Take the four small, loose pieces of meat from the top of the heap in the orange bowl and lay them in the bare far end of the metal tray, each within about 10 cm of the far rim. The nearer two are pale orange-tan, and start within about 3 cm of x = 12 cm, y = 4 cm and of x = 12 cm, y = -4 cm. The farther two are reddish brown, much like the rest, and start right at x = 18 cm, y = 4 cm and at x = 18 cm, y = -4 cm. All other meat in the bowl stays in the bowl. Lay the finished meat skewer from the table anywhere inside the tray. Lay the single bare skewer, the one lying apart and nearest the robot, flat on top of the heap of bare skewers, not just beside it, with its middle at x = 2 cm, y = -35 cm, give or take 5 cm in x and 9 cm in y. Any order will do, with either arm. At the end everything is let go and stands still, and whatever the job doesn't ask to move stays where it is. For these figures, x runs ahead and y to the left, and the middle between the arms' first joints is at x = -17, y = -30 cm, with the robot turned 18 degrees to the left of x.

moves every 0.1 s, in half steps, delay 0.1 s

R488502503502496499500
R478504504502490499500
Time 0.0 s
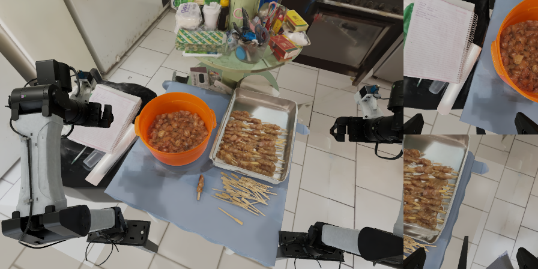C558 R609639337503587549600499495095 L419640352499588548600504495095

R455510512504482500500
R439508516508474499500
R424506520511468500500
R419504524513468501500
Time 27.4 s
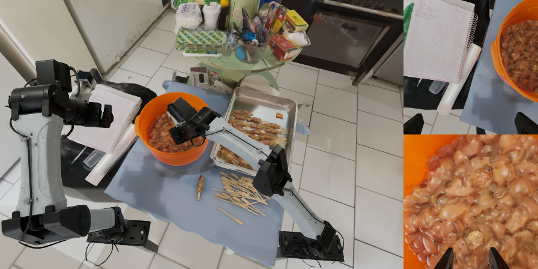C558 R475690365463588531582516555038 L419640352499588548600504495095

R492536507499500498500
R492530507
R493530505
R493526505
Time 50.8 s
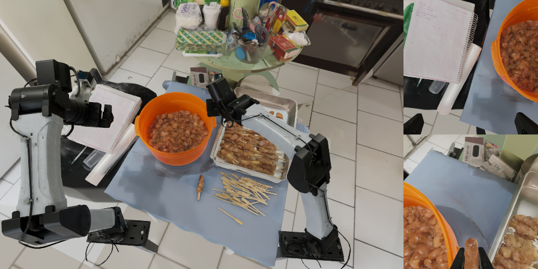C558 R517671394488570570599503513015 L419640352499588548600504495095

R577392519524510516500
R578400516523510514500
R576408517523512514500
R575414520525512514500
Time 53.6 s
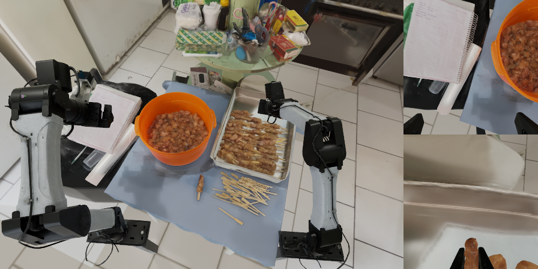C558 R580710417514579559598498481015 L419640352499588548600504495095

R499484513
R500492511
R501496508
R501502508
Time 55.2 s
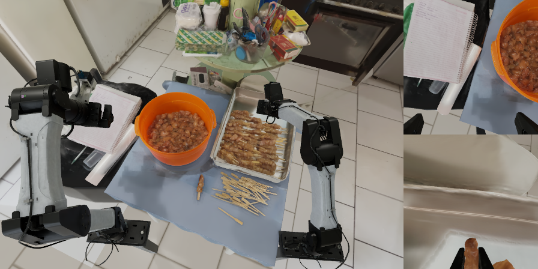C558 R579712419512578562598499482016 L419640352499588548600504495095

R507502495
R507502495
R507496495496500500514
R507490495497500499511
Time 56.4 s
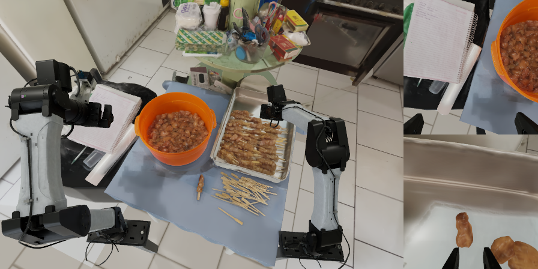C558 R582711406513583554598496482027 L419640352499588548600504495095

R495348483546500507500
R494352481546500507500
R494360474542500509500
R493366471538500509500
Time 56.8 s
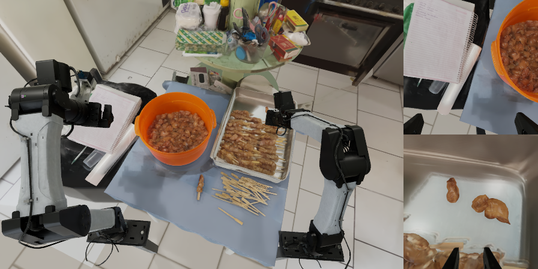C558 R584703395513581558598498482027 L419640352499588548600504495095

R491372467535498507500
R488378466532498509500
R485386458529498508500
R483394453525496509500
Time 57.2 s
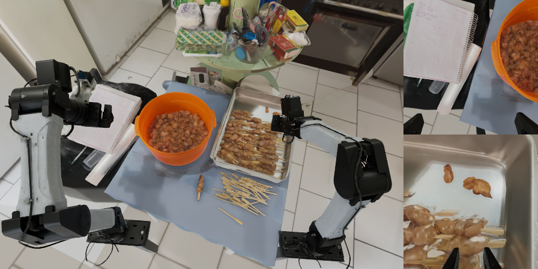C558 R586695384512579560598498482027 L419640352499588548600504495095

R483402447521496509500
R481408443519496510500
R474414441517494510500
R471420438515494511500
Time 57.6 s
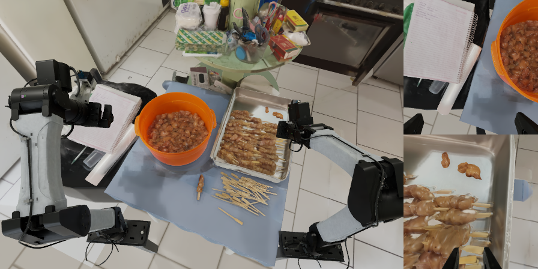C558 R587690371512580559598499482027 L419640352499588548600504495095

R464424437513490510500
R459430437513490510500
R451436436510486509500
R447444437508484510500
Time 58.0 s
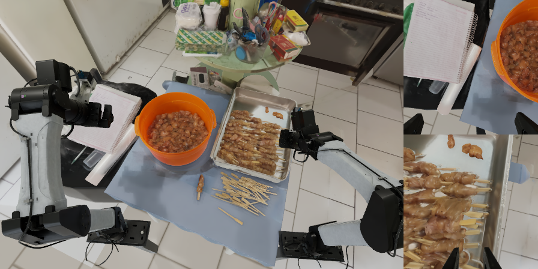C558 R583686358508583556599499487027 L419640352499588548600504495095

R438450441504480511500 L509506505498502501500
R433458445502476510500 L517512510496504501500
R422464451502472510500 L534526521493508503500
R418470455500472511500 L542538530490510502500
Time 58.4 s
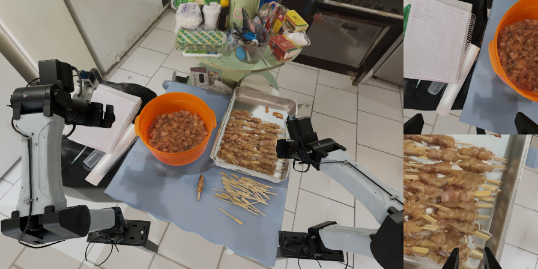C558 R575685347501587550600499499027 L422640352500588548600504491095

R413472460500470511500 L550550538488510503500
R412472462500470511500 L551554542489508504500
R412470462499468509500 L552552544490508506487
R412470464497468510500 L553550546491506506487
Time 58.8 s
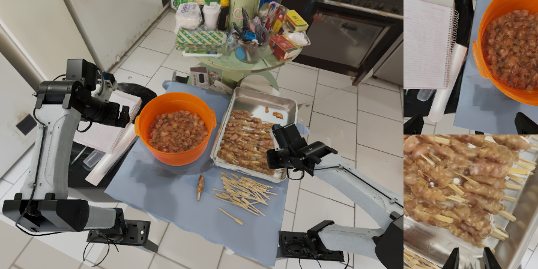C558 R564688337495591540599498517027 L432648357504591541598504481089

R415466461496468510500 L551550546492504507483
R418462457496468510500 L553552546492504507489
R422460450497468508500 L554554543492504507485
R426462445495466509500 L552554544492504507490
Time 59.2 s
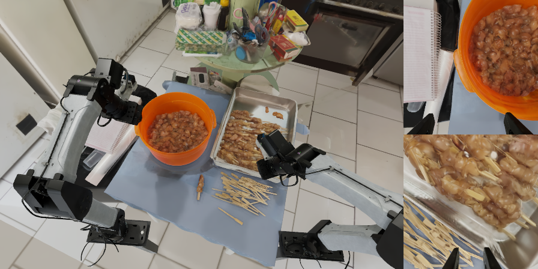C558 R555690327492595529594498533027 L442655364504593536597505475068

R429468442494466507500 L550556545492502507485
R431472441494466507500 L548558545494502507490
R427476441496462506500 L546558546497500508487
R425478442496462506500 L545556547500500506492
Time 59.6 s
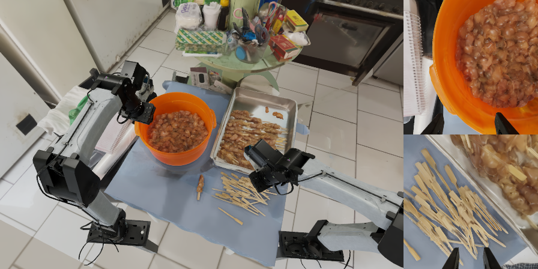C558 R548691315493598517586497550027 L451665369503595530595507470050

R422480445497462508500 L543558548500500506495
R420482446495462509500 L540562546500500504500
R418488447494464507500 L538568545498500505500
R419490448494464507500 L537568543
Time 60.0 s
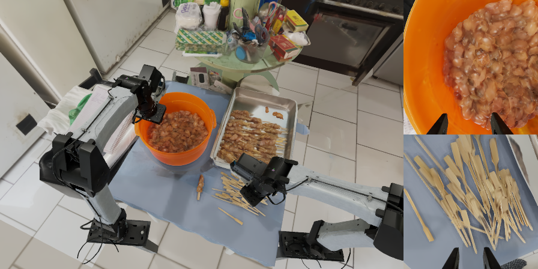C558 R541695305497600508575497566027 L458675375502596528594508468045

R433484467500476511500 L526548533
R438484473501480513500 L522542528501498504500
R439484477501482513500 L516540524
R435488477500480511500 L515546522500498506500
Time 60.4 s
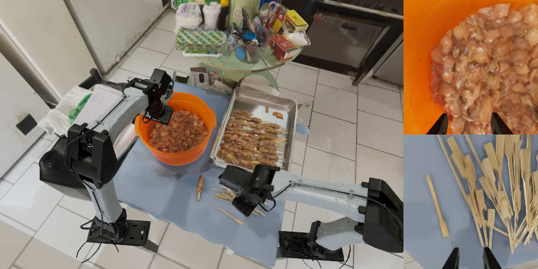C558 R536698299502600504566496575027 L462682379502596528594508467045

R443484482501484513500 L510540515498498505500
R447482487501488514500 L506538510498498505500
R451480490501490514500 L503534507498498505500
R451482490501490514500 L503534507498498505500
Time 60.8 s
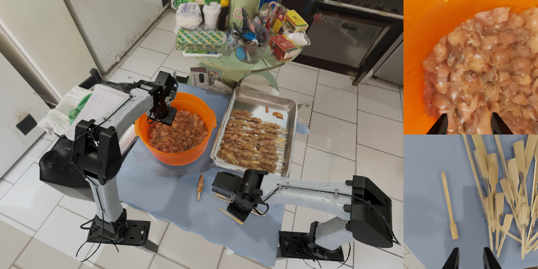C558 R533701296505600501561496579027 L464686382501596528594509467045

R451484491501492514500 L503536503496498506500
R454482493502492516500 L503536501496496506500
R453482495502494516500 L499536498496496506500
R454484497501494514500 L497536499496496506500
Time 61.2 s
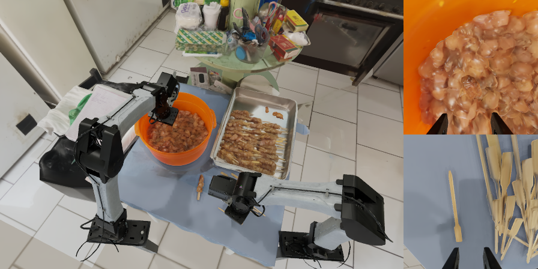C558 R533703294509600500559495580027 L466688383501596528594509467045

R452484500502494516500 L497536497496498506500
R454480499503496518500 L497530497496498506500
R457474500504496520500 L496524495496498506500
R455472501504496520500 L497520497496498506500
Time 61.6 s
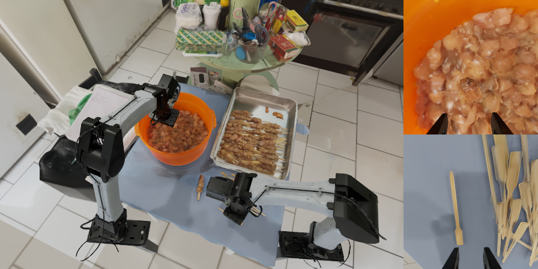C558 R533704294511599499559495581027 L466690383501596528594509467045

R455472501504496520500 L496520495496498506500
R455472501504496520500 L496520495496498506500
R461476500503496518500 L496520495496498506500
R475480501503498514500 L496518495495498504500
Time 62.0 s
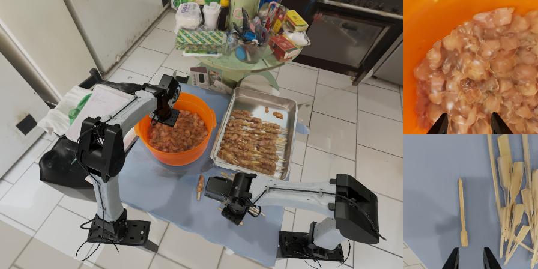C558 R529703294506600499558497582027 L466691383500596528594510467045

R486484501502500510500 L496512495
R493486503503500507500 L497506497
R496492501
hold
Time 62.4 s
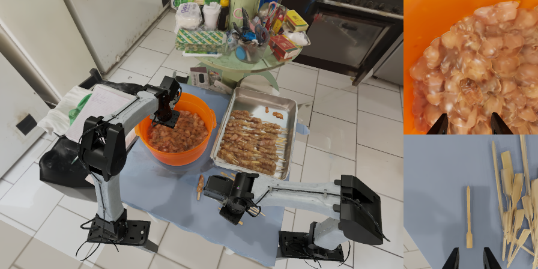C558 R527701294501600500557499582027 L465693383498596527594511468045

hold
hold
R504502500
R504502499
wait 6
R502522499 L501520508
R501538497 L501536514
R503542497 L502538516
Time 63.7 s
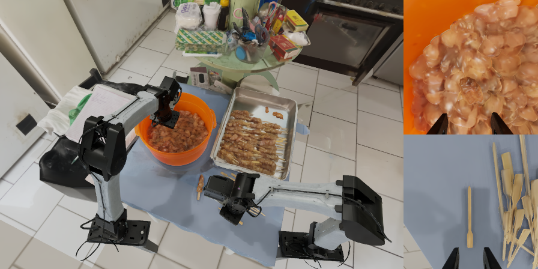C558 R527702294501600500557499582027 L465695382498597525594511467045

R501544497 L504536516
R497544499499500498500 L505526517506502498500
R499546498 L506522519507502497500
R501542497 L506522519506502498500
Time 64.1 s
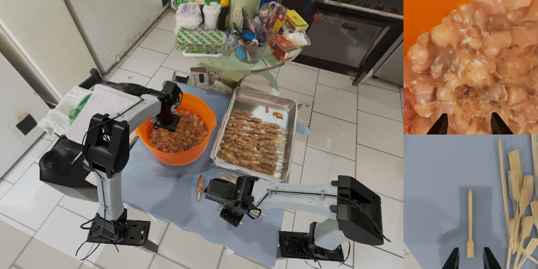C558 R527707293501600501557499582027 L465701383497597524594511467045

R501538497 L505520517506502498500
R502528499 L504512516
R504528499 L503510512
R506530498 L502514510
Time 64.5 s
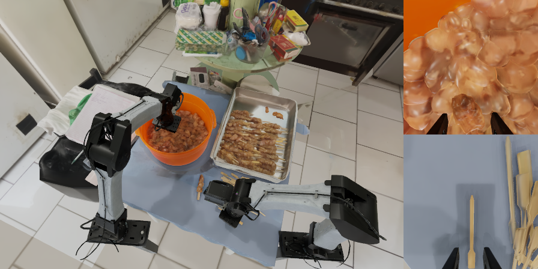C558 R526709293500600501557499582027 L466703384498597525594511467045

R507534497498500494500 L501518508
R507532497498500494500 L500518506
R506526498498500494500 L500514504
R506520498 L499512503
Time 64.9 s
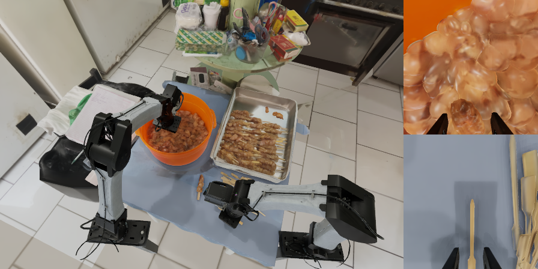C558 R526711293500600501557499582027 L466704384498596527594511468045

R507520497498500494495 L499512503500500500495
R507518497498500494495 L499512503500500500495
R509518496498500494490 L497512503500500500490
R509516496498500494490 L495512504501500502490
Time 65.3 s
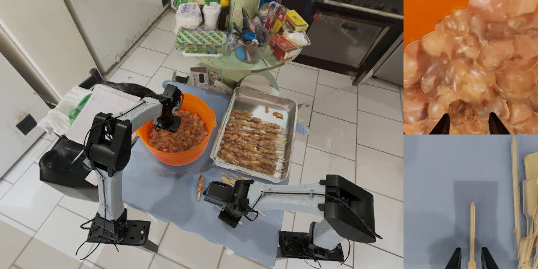C558 R527713293500600501557499582019 L467704384500596526594509467038

R506510498499500496490 L493512505501500502490
R504506500499500496493 L491510504500500504490
R506506500499500496494 L489510504500500506490
R506506504500500496495 L487510505500498506490
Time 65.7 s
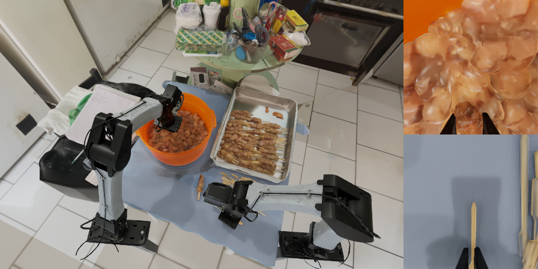C558 R526713293500600499556500583004 L468704384501596526594508467024

R505506502 L486510503500498506490
R506506504 L486510503500498506495
R506506504 L486510503500498506495
R506506504 L486510503500498506495
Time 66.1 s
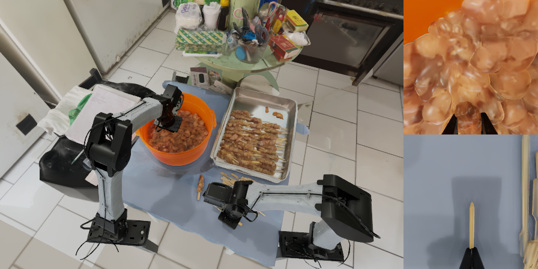C558 R526713292500600499556501583002 L468704384501596526594508467024

R506506504501500497505 L486510503500498506505
R506506504 L486510503500498506500
R506506504 L486510503500498506500
R507506501 L486510503500498506500
R507506501 L486510503500498506500
R507506501 L486510503500498506500
R508506503 L486510503500498506500
R508506503 L486510503500498506500
R508494503 L486502503500498506500
R507482501 L486494503500498506500
R506458504 L486476503500498506500
R504434505501496497500 L486460503500498506500
R504416520503484503500 L489440504504498505500
R505406535505472507500 L499424507508498499500
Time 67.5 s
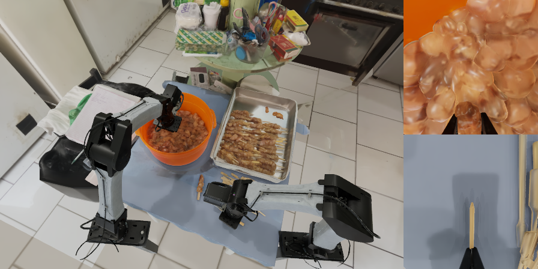C558 R527709292503600498555500584002 L466703384498597525594510467024

R512420545506462509500 L516418502511498496500
R515440548505454507500 L530408499513498490500
R512460536504446505500 L547408494513498488500
R508468525504442505500 L560410489512496487500
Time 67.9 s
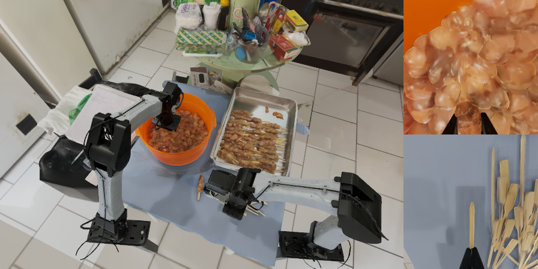C558 R530702299502600499539500592002 L467700383497597525594511468024

R498468516505440507500 L562422488509488486500
R493468514506440509500 L553432487503480486500
R493468514506442509500 L539440491501472487500
R493468516506442509500 L530450494497466486500
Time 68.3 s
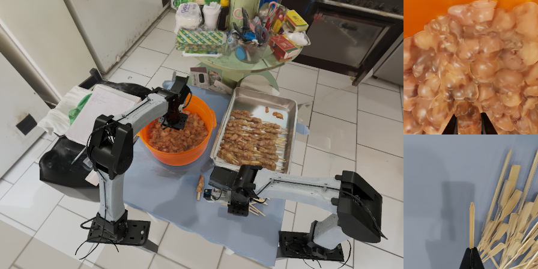C558 R531702300503600499512501599002 L475694381499597526596508474024

R498466527505444507500 L538476487493470488500
R502462538505444507500 L546494481490474491500
R510468552504448505500 L548510479491482493500
R514478557502454506500 L543510483493486492500
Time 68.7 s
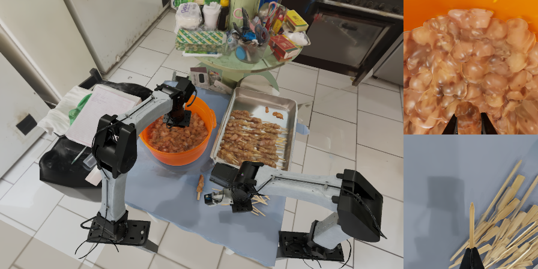C558 R532701304502600500487500599002 L480695380498598522599505486024

R513484542501464504500 L529498491497490493500
R505498528501472502500 L520496496499492492500
R498508516501478502500 L519496499501494491500
R494514513501484504500 L519500499501496493500
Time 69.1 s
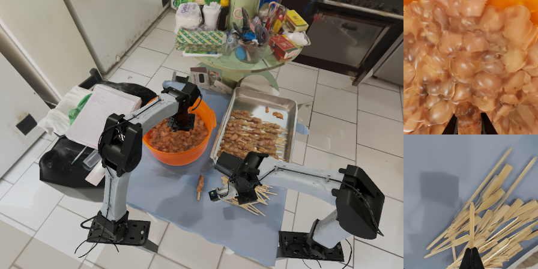C558 R535702310503600500473501596002 L481698379497598519599505490024

R494508511501488504500 L516500496500498494500
R497508508501492504500 L516502496500498494500
R499508507 L516500496500500494500
R500512504 L516500498501500493500
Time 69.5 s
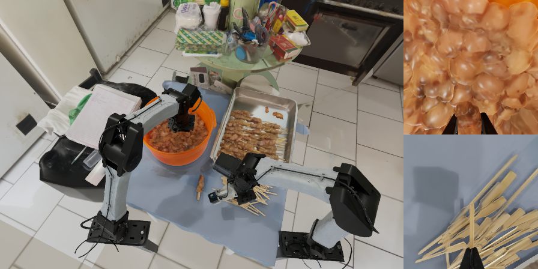C558 R534704310502600500469500595002 L481700379497598519599505491024

R500510504 L516498498500500494500
R498510505 L516500498500500494500
R498510505 L516498498501500493500
R500506504 L516494498501500493500
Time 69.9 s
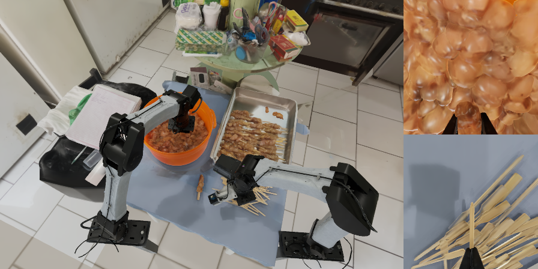C558 R534707310502600500468500595002 L481702379497598519599505491023

R500502504 L516492496501500493500
R500496504 L516490496501500493500
R500496504 L516490496501500493500
R501494504 L516490496501500493500
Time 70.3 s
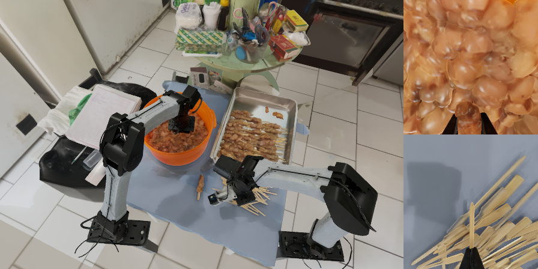C558 R534708310502600501468500595002 L481702379497598519599505491023

R501494504 L516490496501500493500
R501496502 L516490496501500493500
R501494502 L516490496501500493500
R500496500 L516490496501500493500
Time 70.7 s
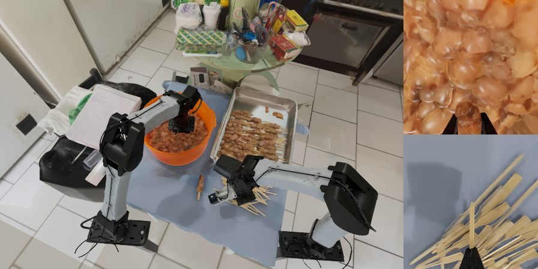C558 R534708311502600501468500595002 L481702379497598519599505491023

R500496500 L516490496501500493500
R499496498 L516490496501500493500
R499496498 L516490496501500493500
R499496498 L516490496501500493500
R499496498 L516490496501500493500
R499496498 L516490496501500493500
R499496498 L516490496501500493500
R499496498 L516490496501500493500
R499496498 L516490496501500493500
L516490496501500493500
L516490496501500493500
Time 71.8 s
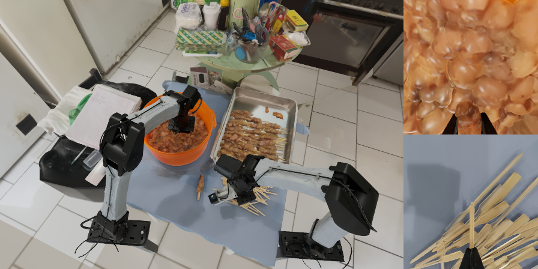C558 R534707311501600501468500595002 L481702379497598519599505491023

R500500500500502500514 L516490496501500493514
R498500501500502500512 L516490498501500493510
R498500501500500500508 L518490497501500493506
L522490496501502491500
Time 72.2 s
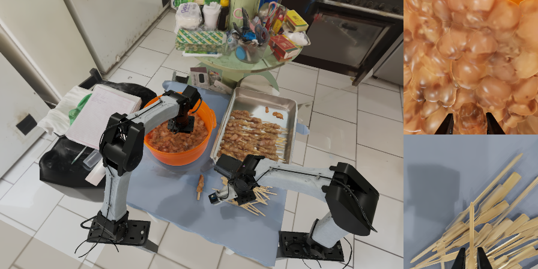C558 R534707311502600501468500595014 L480702379495598519599507491034

L522490496501502491500
L520492496501502491500
R498490501 L520480496501502491500
R498478501 L520470496501502491500
R498456501 L517446495501502491500
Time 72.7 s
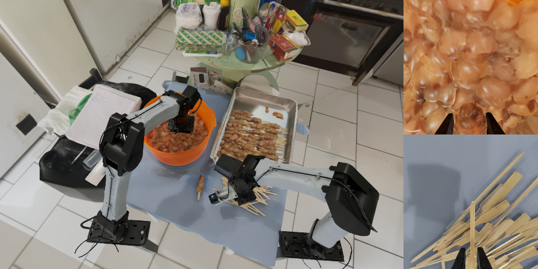C558 R535707310503600500468501595014 L480702379495598519599506492034

R495434504 L516422496501504491500
R481422507501494504500 L496400495504502494500
R476422510500486500500 L471390492507502497500
R460440514499476498508 L449390481506500500500
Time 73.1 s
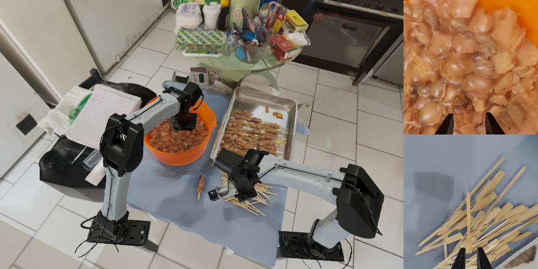C558 R532696313499600502467498594014 L483695378500598519600502490034

R450460516496468495508 L438388480508500499500
R439490516494460491510 L427394480508500499500
R436506517494456490506 L424404477506500500500
R439512516494452491509 L423416470505500502500
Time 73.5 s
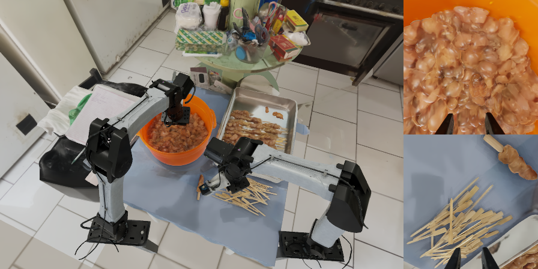C558 R522690317499600503453497588026 L475682377502597524600500492034

R446510515498450494506 L425422468
R462510509498448494509 L423426464503500503500
R475510503498446494506 L421424465505500502500
R487512501498444494508 L420426461507500501500
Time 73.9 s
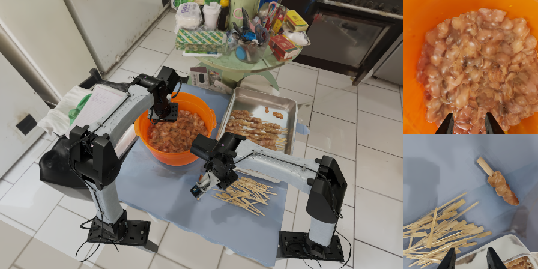C558 R514689320499600502434498575037 L465673373501597525600500495034

R491512499498444494505 L422426460508500503500
R484514502498444494500 L423428460508502503500
R474516506499442496500 L423432460508504503500
R460520512499442496500 L422438456510506503500
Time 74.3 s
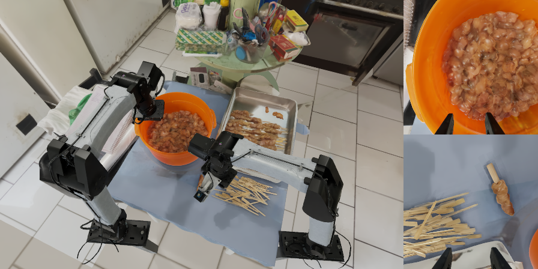C558 R512689320499600502417498556041 L455664370501596529600500497034

R450524516498442494500 L420440452510508503500
R439532520498446494500 L422438451512508504500
R438540518498448494500 L426438454512508504500
R455548512497456493500 L428440454512508504500
